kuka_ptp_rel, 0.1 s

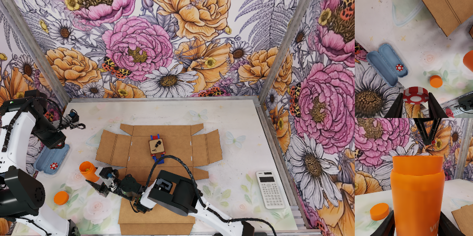R joints 67 145 76 77 0 0, 238 270 106, 38 91 15, 92 -38 1, 53. L joints 14 98 100 -85 -1 55, 321 386 218, 14 5 -99, -65 -75 -13, 32. Camera -119 -69 897, 63 -1 -77, -2 -100 0

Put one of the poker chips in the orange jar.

R: GRIP(12.0)
L: PTP_REL {A1 -1.89, A2 -2.30, A3 -1.35, A4 -0.49, A5 0.06, A6 -5.56}
L: GRIP(27.9)
